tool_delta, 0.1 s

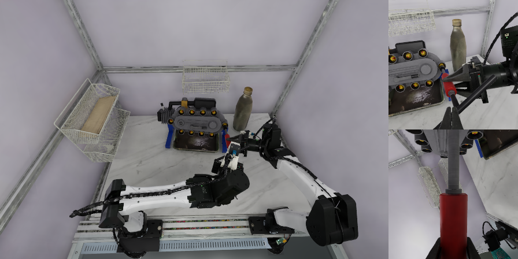R 163 615 433, -91 25 33, 11 91 -40, 24. L 139 531 319, 31 20 93, 95 4 -32, 0. Camera 881, 0 77 64, 100 0 0

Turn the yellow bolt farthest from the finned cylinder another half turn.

R502496499500501500476 L500500500
